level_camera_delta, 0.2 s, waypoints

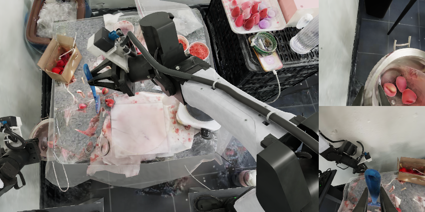R -123 478 208, -95 28 -10, -4 22 97, 16. L -361 729 95, -6 83 56, 98 -7 20, 18. Camera 682, 5 96 29, 100 -5 0

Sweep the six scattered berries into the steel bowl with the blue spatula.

R495524511503494502484 L497500525500500500482
